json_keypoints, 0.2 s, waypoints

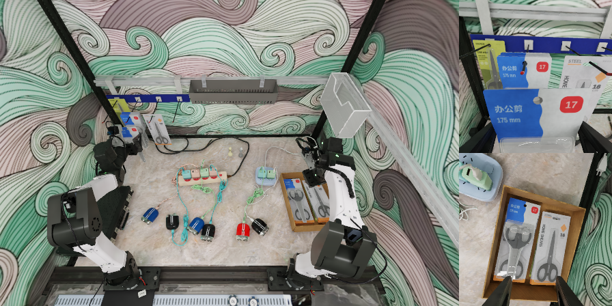R 323 -399 197, 36 -8 -93, 27 -94 19, 46. L 516 388 253, 100 -2 -7, -2 -100 3, 84. Camera -108 -69 883, 64 1 -77, 0 -100 -1
{"right": {"points": [279.4, -389.2, 308.0, 314.1, -367.6, 190.4, 332.0, -430.0, 202.8]}, "left": {"points": [395.8, 390.9, 261.5, 514.4, 336.1, 254.7, 516.6, 440.0, 251.5]}}

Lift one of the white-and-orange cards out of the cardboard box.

{"right": {"points": [279.1, -409.7, 290.8, 298.7, -379.4, 171.7, 309.7, -444.5, 175.3]}, "left": {"points": [395.7, 392.8, 264.6, 514.5, 340.9, 261.7, 516.6, 439.5, 260.6]}}
